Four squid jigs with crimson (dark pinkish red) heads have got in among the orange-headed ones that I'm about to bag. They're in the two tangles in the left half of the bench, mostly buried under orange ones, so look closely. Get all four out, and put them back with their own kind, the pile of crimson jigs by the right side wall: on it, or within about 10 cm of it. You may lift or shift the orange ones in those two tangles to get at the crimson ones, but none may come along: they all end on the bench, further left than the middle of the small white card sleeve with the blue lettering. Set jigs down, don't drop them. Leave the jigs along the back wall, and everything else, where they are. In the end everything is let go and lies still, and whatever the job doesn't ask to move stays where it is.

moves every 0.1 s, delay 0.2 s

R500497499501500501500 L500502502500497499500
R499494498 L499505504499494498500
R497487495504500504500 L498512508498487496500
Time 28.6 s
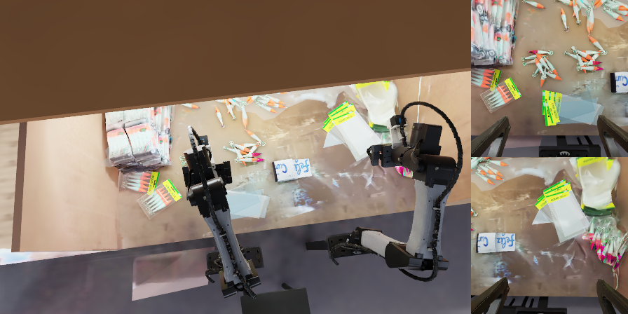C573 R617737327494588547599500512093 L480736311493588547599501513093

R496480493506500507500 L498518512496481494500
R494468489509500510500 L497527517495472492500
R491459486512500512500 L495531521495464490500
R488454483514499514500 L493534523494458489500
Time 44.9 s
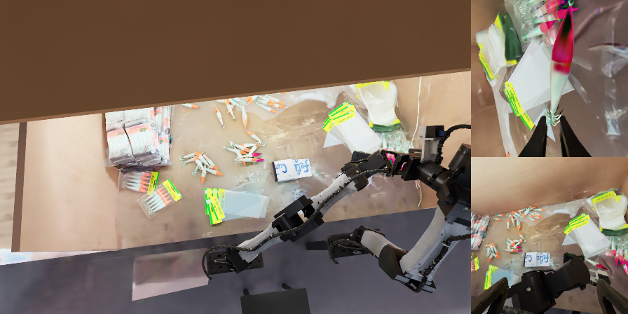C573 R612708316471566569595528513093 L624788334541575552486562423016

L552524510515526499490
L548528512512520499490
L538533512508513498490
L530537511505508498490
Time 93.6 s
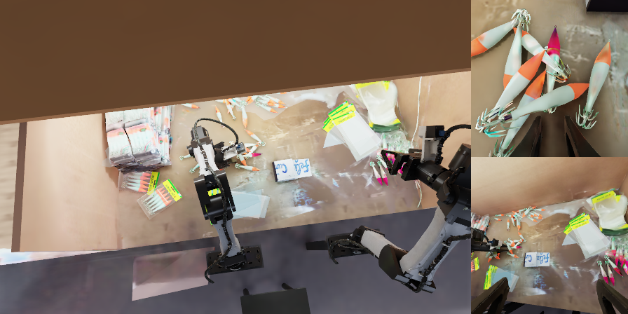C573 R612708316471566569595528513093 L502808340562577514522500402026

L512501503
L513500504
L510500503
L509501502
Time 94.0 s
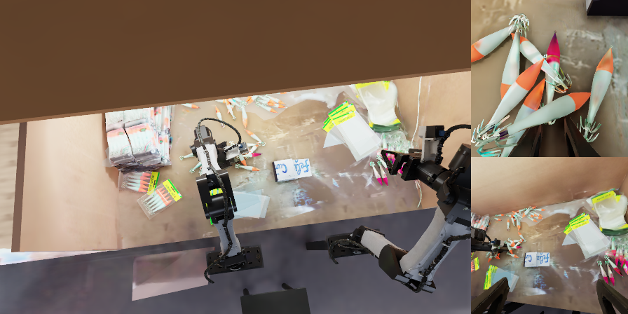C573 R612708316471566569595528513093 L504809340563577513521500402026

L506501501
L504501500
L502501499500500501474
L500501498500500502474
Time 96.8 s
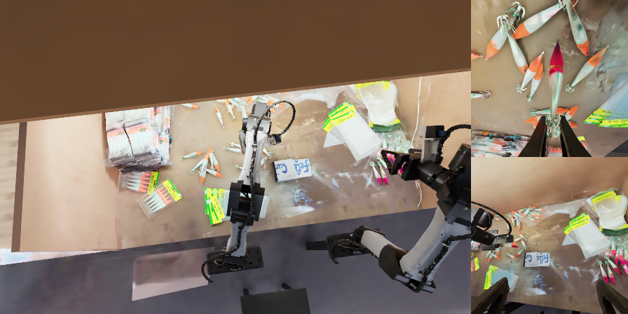C573 R612708316471566569595528513093 L512785341484599501520504402016

L508491504504504488490
L507494504504503492490
L505493504504502494490
L504490506505502495490
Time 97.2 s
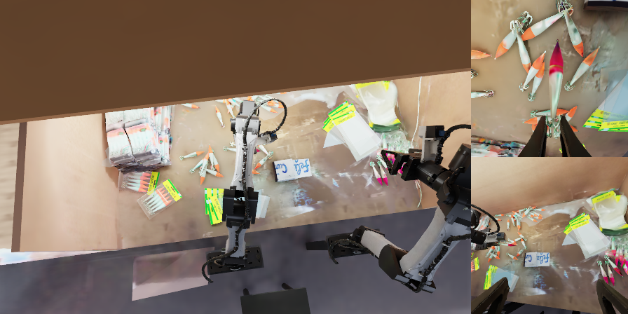C573 R612708316471566569595528513093 L510781341499600503521504402016

L503488507506502496490
L503488507506502496490
L502488506505501496490
L502489505505501496490
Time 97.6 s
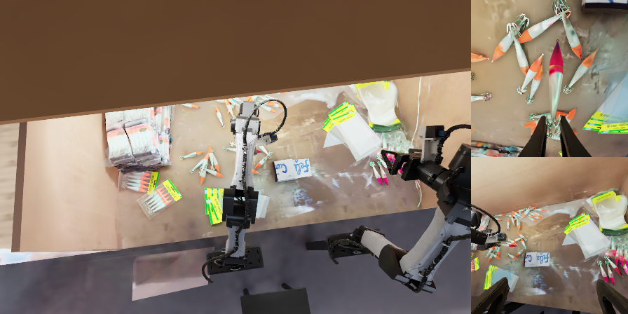C573 R612708316471566569595528513093 L510782341500600503521503402016

L501491504503501497490
L500494504
L499497503
L499499502
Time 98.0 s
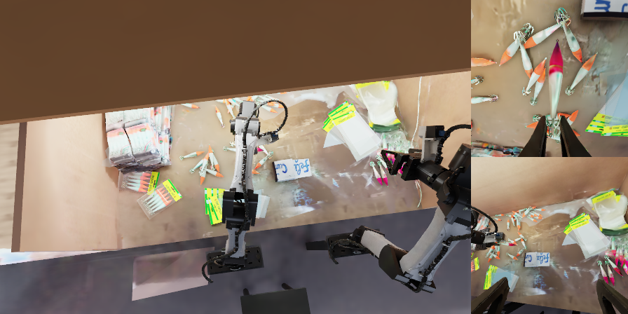C573 R612708316471566569595528513093 L512779341504600506519505402016

hold
hold
hold
hold
L499502499
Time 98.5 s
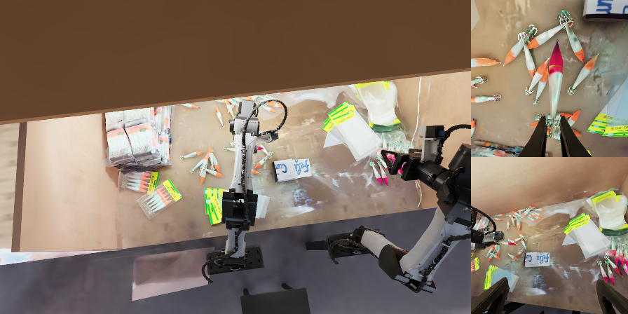C573 R612708316471566569595528513093 L512778342504600508519507402016

L499502499
L499502499
L500503499
L500503499
L500503499
L500503499
L500503499
L500503499
L500503500
L503503499500499498490
L507502498501499495490
L518502495502496489490
L528500494503493484490
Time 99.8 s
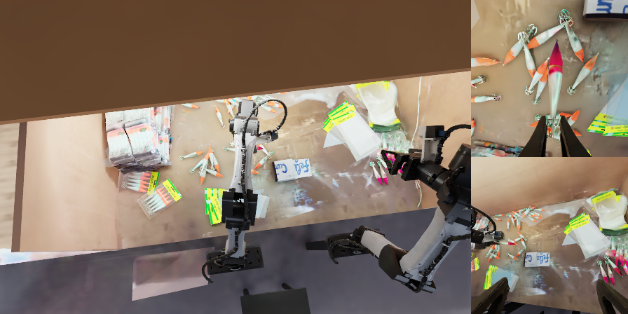C573 R612708316471566569595528513093 L511778342504600507519506402016

L546496493506486479490
L560490493509480476490
L577489491510473476490
L587489492509468476490
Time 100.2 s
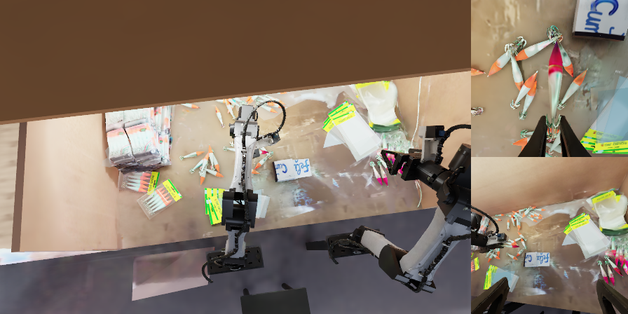C573 R612708316471566569595528513093 L518784338516599504527500404016

L591491494508463477490
L591492496507459478490
L589492498507456478490
L588491500507454478490
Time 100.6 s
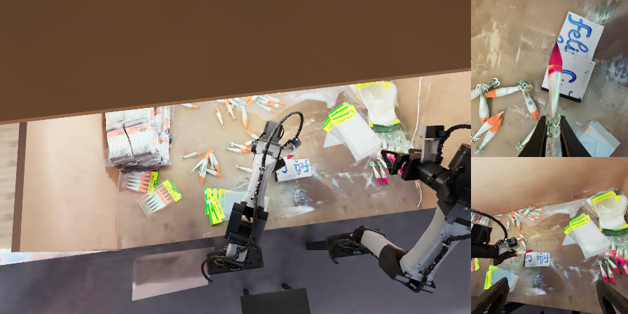C573 R612708316471566569595528513093 L543785329530595513550496414016

L585490502507453478490
L584489504507451478490
L583490504507451478490
L582496503505451478490
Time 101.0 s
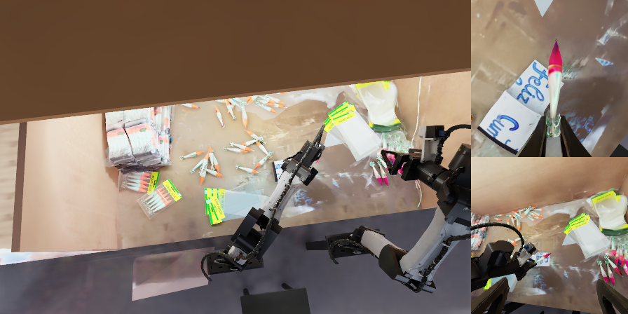C573 R612708316471566569595528513093 L568788322536591523573488432016

L582496504505450478490
L583491506506450477490
L582488506507451476490
L578489504507452477490
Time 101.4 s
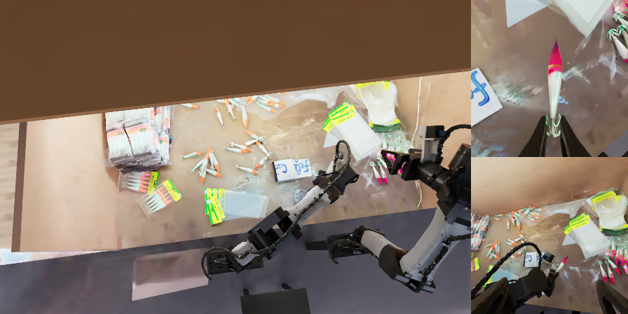C573 R612708316471566569595528513093 L598792315535585539592476468016

L568497506506457480490
L557504507505461484490
L541514511504469489490
L530521513504476493490
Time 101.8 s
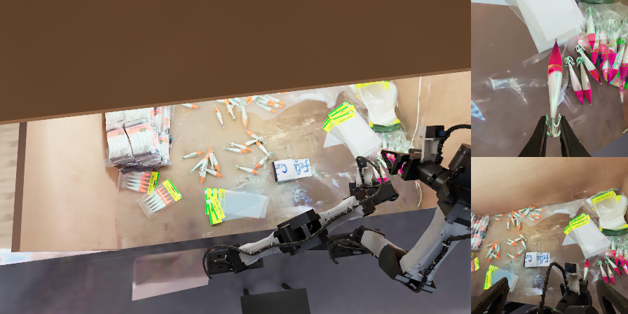C573 R612708316471566569595528513093 L627793312534577554591459501016

L516524515504483496490
L511523515504488498490
L506517512504492499490
L506510510505495498490
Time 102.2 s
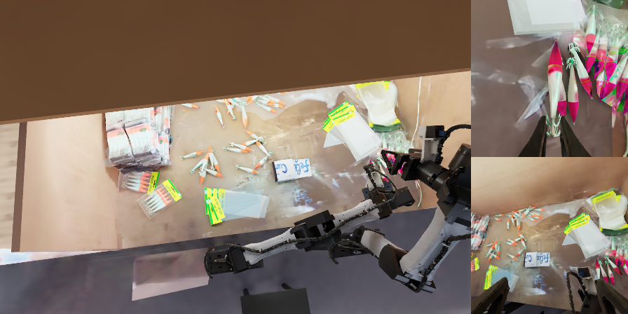C573 R612708316471566569595528513093 L639801314529575560586453518016

L503503508505496498490
L502500507505496498490
L502500507505496498490
L502500507504496499490
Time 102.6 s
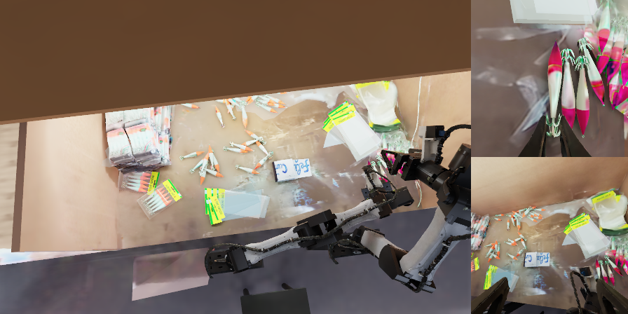C573 R612708316471566569595528513093 L640807315526575560586453521016

L501500506504497499514
L500499506504497499511
L499499505503497500509
L499500504503497500500
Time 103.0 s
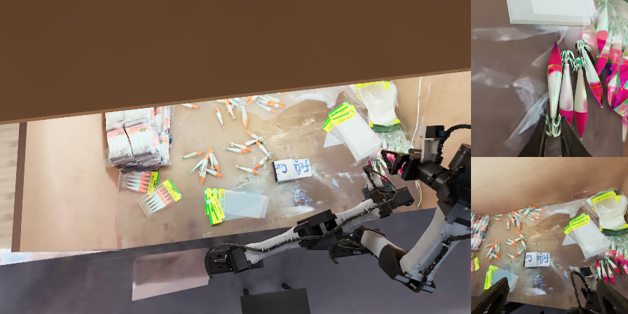C573 R612708316471566569595528513093 L641807316526575561585452521021

L499499504503497500500
L499499503503498500500
L500500502
hold
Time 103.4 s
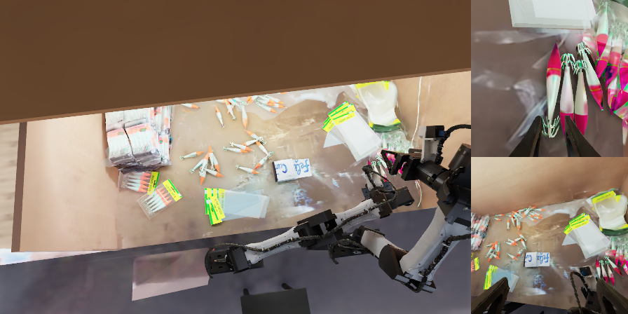C573 R612708316471566569595528513093 L641807316525574563585452522026

hold
hold
hold
L500496499
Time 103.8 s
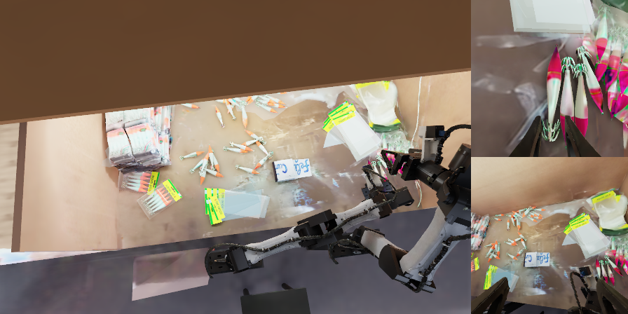C573 R612708316471566569595528513093 L640807317524573564585452522026

L499493499
L496484497
L493474496
L484461491
L476447487
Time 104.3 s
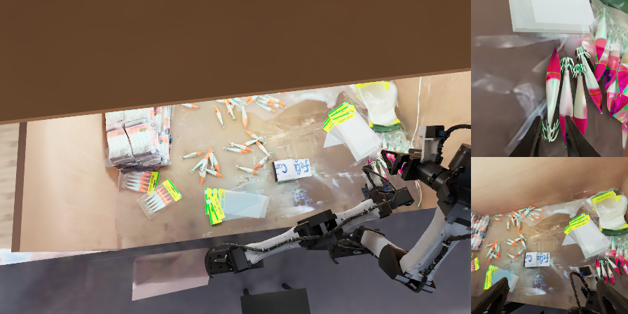C573 R612708316471566569595528513093 L640807317525572564585452522026

L471436484
L472430484501500495500
L477441485501500495500
L483456487501500496500
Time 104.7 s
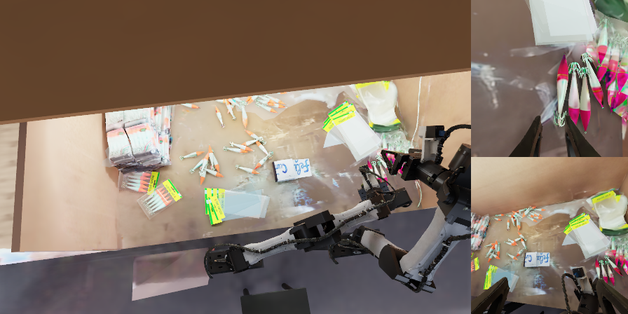C573 R612708316471566569595528513093 L633800314522574563586455523026

L491473492
L494484494
L496485495
L497484496
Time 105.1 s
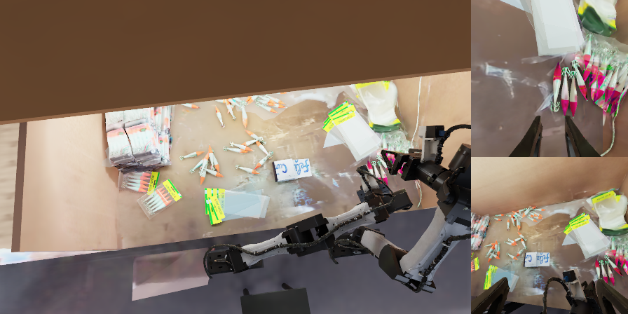C573 R612708316471566569595528513093 L628790312524573564585452523026

L497483496
L498483496
L498485498
L499491499
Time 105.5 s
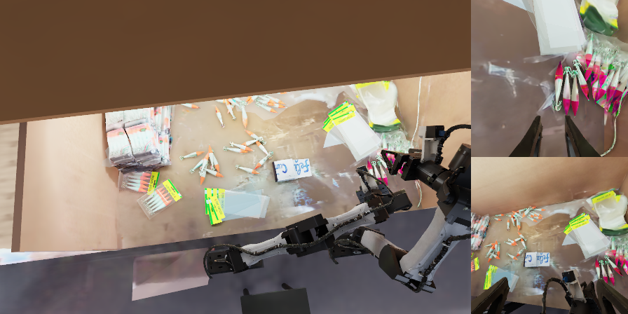C573 R612708316471566569595528513093 L628789311524573564585452523026

hold
L499505500
L499505500
L500505500
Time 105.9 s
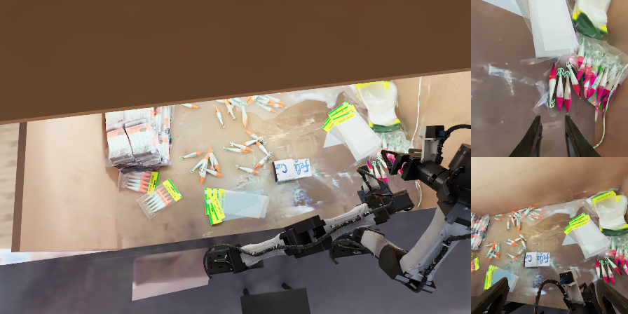C573 R612708316471566569595528513093 L627785311525572565584450523026

L500504500
L501504500
L500504500
L501503500
L501503500
L501503500
L501503500
L501503500
L501503500
L501503500
L501503500
L501503500
L501502500
hold
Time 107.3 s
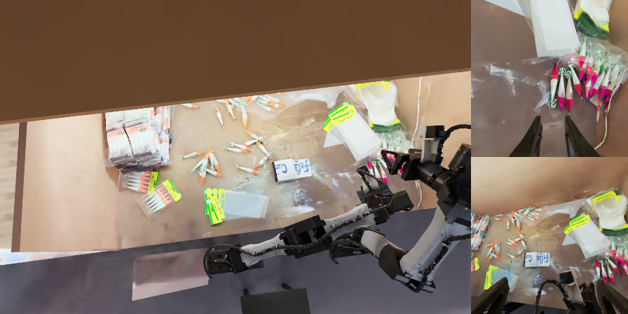C573 R612708316471566569595528513093 L627785311525572564584451523026

hold
hold
hold
hold
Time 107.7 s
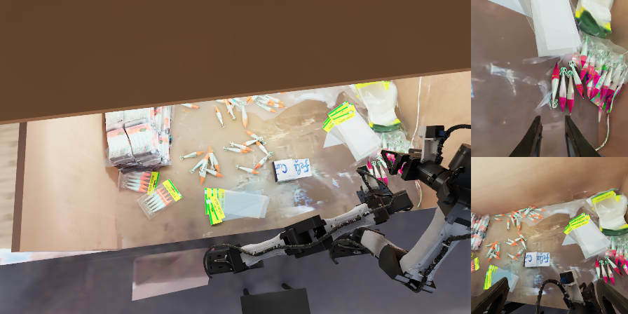C573 R612708316471566569595528513093 L627786311525573564584451523026

hold
hold
hold
hold
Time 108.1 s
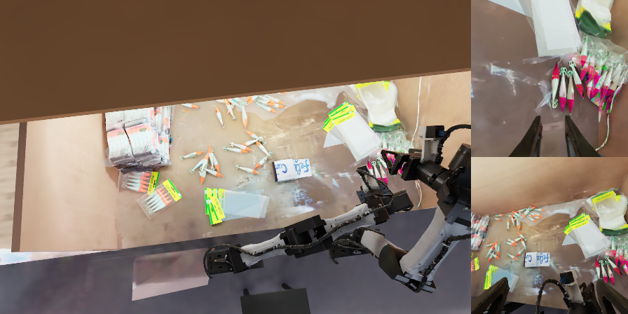C573 R612708316471566569595528513093 L627786311525573564584451523026

hold
hold
hold
hold
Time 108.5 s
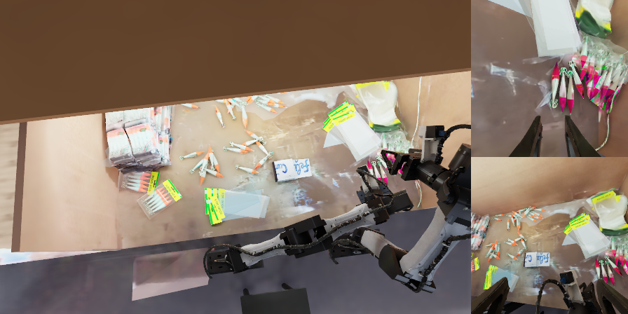C573 R612708316471566569595528513093 L627786311525573564584451523026

hold
hold
hold
hold
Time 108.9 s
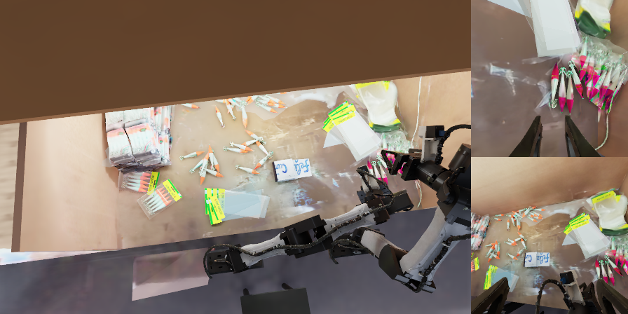C573 R612708316471566569595528513093 L627786311525572564584451523026

done
